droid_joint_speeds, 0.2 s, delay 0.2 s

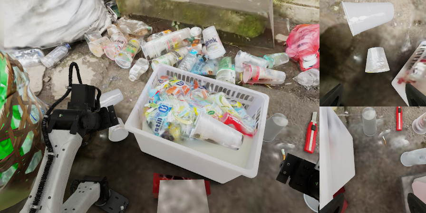R joints -13 77 98 -83 -6 -12, 277 -277 302, 47 -1 -88, 0 -100 1, 94. L joints 24 57 56 -63 0 -22, 207 323 175, 40 18 -90, 69 -71 16, 93. Camera 20 -15 832, 44 24 -87, 46 -89 -1

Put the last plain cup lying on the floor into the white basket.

[0.00, 0.00, 0.00, 0.00, 0.00, 0.00, 0.00, -0.21, -0.01, -0.23, 0.19, -0.10, -0.14, 0.01]
